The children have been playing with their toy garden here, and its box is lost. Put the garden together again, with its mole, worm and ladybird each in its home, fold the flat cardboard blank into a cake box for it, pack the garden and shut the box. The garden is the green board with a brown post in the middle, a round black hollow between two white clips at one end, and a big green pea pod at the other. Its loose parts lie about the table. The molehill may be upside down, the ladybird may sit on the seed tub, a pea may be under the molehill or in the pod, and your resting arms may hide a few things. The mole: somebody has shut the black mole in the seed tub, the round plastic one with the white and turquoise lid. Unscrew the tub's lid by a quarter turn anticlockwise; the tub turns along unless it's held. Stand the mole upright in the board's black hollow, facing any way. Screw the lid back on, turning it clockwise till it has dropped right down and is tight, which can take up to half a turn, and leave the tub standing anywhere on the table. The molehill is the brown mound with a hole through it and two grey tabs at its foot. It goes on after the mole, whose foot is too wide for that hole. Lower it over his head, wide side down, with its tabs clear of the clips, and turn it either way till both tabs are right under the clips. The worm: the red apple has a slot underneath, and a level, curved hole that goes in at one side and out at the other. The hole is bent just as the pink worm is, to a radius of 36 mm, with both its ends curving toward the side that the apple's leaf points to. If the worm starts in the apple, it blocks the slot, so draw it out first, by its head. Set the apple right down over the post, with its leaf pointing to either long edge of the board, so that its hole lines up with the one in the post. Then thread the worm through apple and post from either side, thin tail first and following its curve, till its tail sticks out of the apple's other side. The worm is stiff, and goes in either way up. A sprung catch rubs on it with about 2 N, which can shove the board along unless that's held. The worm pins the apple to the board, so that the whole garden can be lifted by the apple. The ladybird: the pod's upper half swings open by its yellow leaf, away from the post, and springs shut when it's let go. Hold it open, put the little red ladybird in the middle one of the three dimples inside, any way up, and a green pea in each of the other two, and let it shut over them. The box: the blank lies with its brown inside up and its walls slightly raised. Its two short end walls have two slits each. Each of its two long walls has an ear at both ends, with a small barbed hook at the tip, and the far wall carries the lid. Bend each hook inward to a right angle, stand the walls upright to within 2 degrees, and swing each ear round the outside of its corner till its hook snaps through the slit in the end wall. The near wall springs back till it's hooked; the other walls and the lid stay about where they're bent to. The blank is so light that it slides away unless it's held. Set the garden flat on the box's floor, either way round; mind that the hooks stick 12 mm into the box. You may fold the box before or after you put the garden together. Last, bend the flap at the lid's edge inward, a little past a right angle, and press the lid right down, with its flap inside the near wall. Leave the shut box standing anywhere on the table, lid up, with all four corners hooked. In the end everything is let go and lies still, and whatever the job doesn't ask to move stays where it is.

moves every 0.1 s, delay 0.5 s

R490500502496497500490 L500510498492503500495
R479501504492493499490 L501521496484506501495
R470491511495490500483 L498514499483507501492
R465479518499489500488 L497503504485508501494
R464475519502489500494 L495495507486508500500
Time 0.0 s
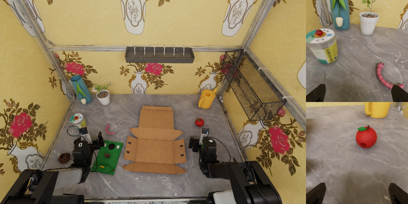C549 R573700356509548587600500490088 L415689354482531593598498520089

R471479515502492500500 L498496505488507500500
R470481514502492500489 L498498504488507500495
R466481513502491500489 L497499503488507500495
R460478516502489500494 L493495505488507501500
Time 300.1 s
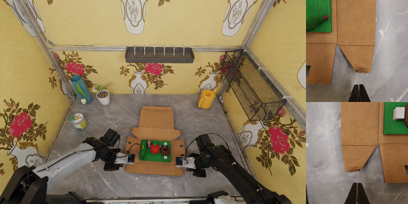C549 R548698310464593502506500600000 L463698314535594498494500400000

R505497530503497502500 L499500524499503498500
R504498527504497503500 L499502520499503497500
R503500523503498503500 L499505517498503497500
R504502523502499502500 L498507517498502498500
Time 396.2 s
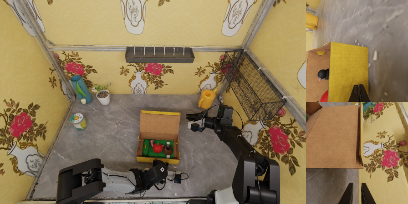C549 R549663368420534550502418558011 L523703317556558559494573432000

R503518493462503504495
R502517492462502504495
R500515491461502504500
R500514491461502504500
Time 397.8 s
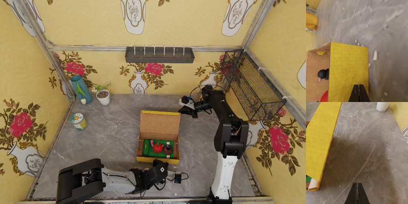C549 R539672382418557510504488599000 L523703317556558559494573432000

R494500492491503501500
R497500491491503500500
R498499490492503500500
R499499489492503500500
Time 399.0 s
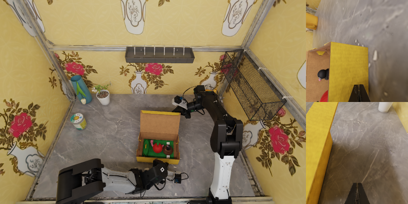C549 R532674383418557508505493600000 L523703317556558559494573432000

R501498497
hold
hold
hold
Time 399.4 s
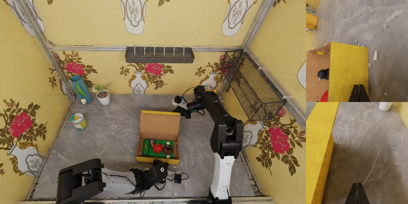C549 R532673381418557507507497600000 L523703317556558559494573432000

hold
R500499499 L501500501
R499497497 L502500502
R497491485 L503500503
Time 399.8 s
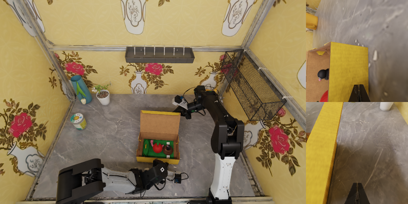C549 R532673380418557506507499600000 L523703317556558559494573432000

R496485475 L503499503
R496480467 L503499502
R495479464 L502500501
R494485464
R493492465
R493498468
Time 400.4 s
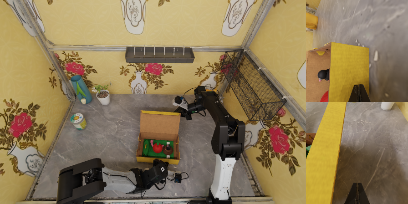C549 R532671376418557506508501600000 L524703318556558559495573432000

R493502469500500500500 L500499502
R493504470 L500499502
R493506470 L500499502
R493509471 L499499502
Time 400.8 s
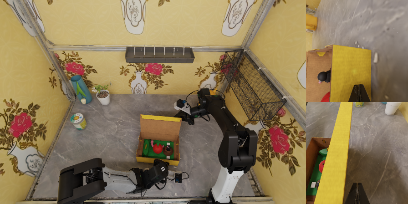C549 R532664363418557508508498600000 L524703318556559558494573432000

R493511472 L499499502
R494515472500499500500
R494517474 L500499502
R494521476
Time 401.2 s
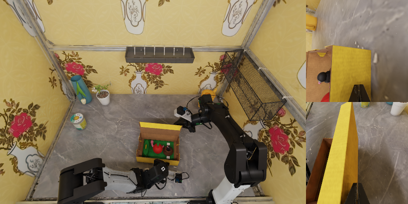C549 R531664352418557508509498600000 L525703318556559558494573432000

R494523477
R494526479499500500500
R495529480
R495529483
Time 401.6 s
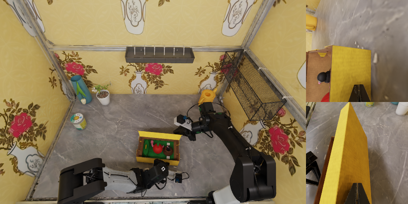C549 R530668343418557509508496600000 L525703318556559558494573432000

R496530485
R496529488
R497529489
R497527491
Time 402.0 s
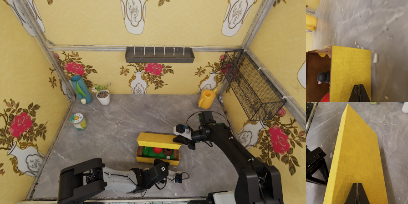C549 R529674335418556510509495600000 L525703318556559558494573432000

R497526492
R498520494497499499500
R498519495497499499500
R498519495496499498500
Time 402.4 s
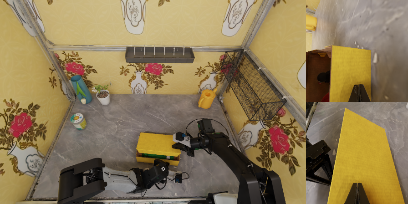C549 R529681331418556510509495599000 L525703318556559558494573432000

R498519495496499498500
R498520495495499498500
R499521495495499498500
R499523494495499498500
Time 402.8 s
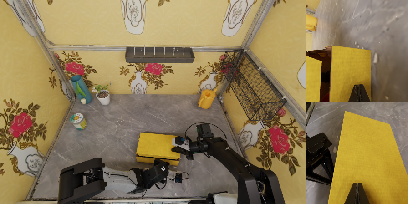C549 R528685329417555511509494599000 L525703318556559558494573432000

R499521494495499498500
R499519494495499498500
R499518494494499498500
R500517493494499498500
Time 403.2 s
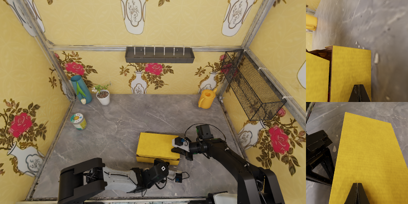C549 R528687329417555511509494599000 L525703318556559558494573432000

R500517493494499498500
R500516494495499498500
R500515494495499498500
R500515494495499498500
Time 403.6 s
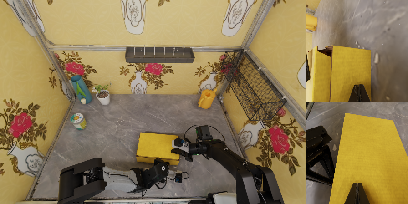C549 R528689329417555510508494599000 L525703318556559558494573432000

R500515494495499498500
R500514494495500498500
R500509495497500498500
R501506497
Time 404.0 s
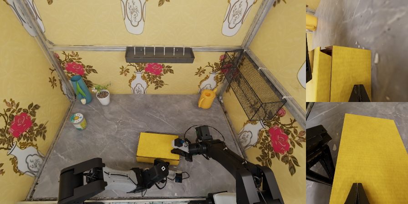C549 R528689329417555510508494599000 L525703318556559558494573432000

R501506497498500497500
R501506497498500497500
R501505497498500498500
R502505498498500498500
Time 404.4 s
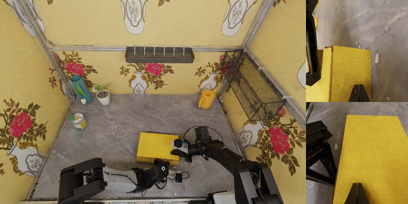C549 R528691328417555508508497600000 L525703318556559558494573432000

R502505498498500498500
R502505498498501498500
R502505498498501498500
R502505498498501498500
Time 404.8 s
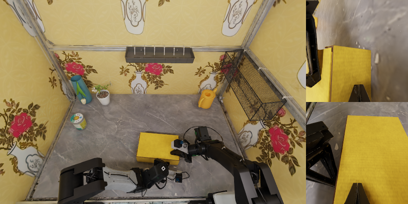C549 R527691328417555508507497600000 L525703318556559558494573432000

R502505498498501498500
R502498496497500498500 L495498494499499501500
R501491494496500498500 L491496490499498501500
R507480494497501499500 L486491482
R512470496499502500500 L481487475
R523465500503505501500 L479483474498501502500
R526461508507506503500 L480485475497503502500
R524461511510505504500 L480490479497503503500
R519465509510503504500 L485499483496503504500
R516468508511502505500 L490504484496503504500
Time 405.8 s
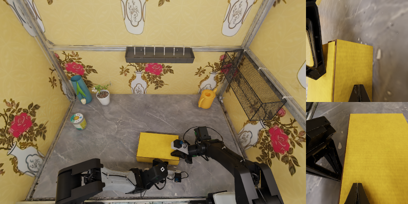C549 R529691324419559503507505600000 L521700317554557562497575433000

R513469509511502505500 L494507486496504504500
R511470511512502505500 L495506486496504503500
R508469512512502505500 L496505486496504502500
R507470513512502505500 L497504487497504502500
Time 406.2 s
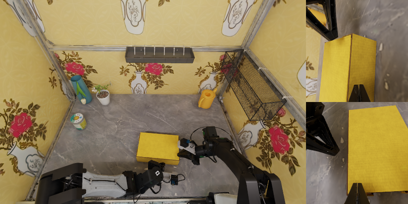C549 R538687324421560508515507599000 L517693314555555563499575434000

R507470514512502505500 L497503487497504502500
R505471514513501505500 L498503487497504502500
R504472516513502505500 L498503488497503501500
R504473517513502505500 L499504492497503501500
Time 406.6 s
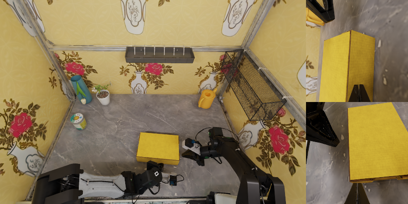C549 R542685322421561510518508598000 L516694313554556563498575434000

R503473518513502505500 L500504495497502501500
R502473517513501505500 L500502497
R500474516513501505500
R500474516512501505500 L502498500
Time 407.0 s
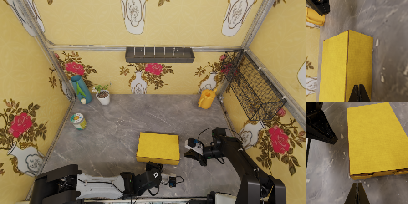C549 R544684322421561511519508598000 L515693312554557562497575434000

R500475516512501505500 L502498501
R500475516512501505500 L502498501
R499477514511501505500 L502498501
R498484509508501504500 L501498501
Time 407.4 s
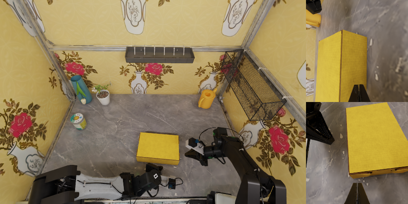C549 R545684323421561511520507598000 L515695310555560559494573432000

R498491505505500503500 L501498501
R499496504502500502500 L502498501
R500499502 L501498501
L502498501
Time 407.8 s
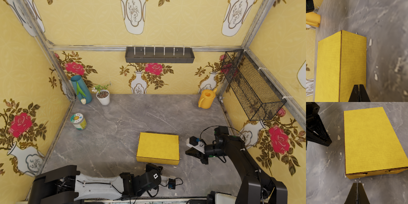C549 R545680325421559516521501598000 L515695310555560559494573432000

L502498501
R500502500 L502498501
R500502500 L502498501
R500502500 L502498501
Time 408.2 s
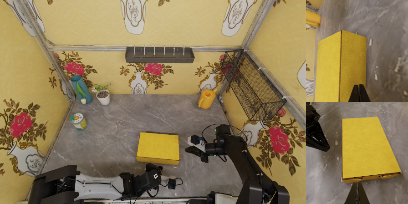C549 R545677326419555518521498598000 L515695310555560559494573432000

L501499500
hold
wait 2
R500501500500500499540 L500500500500500500540
R500501500500500499540 L500500500500500500540
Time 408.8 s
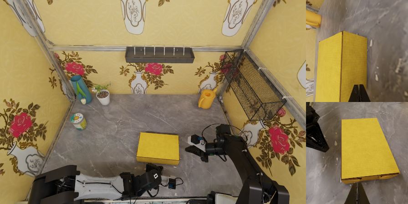C549 R545677327419555519521498598000 L515695310555559559495573432000

R501501500500500499526 L500500500500500500525
hold
hold
hold
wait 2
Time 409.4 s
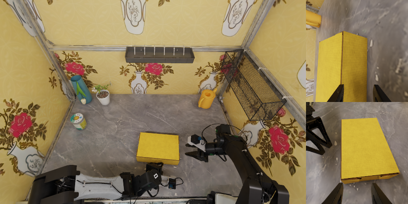C549 R545677327419555519521497598039 L515695310555559559495573432039

hold
hold
hold
hold
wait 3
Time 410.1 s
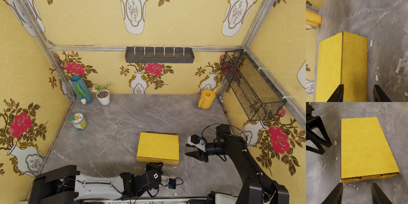C549 R545678327419556519521497598039 L515695310555559559495573432039

hold
hold
hold
hold
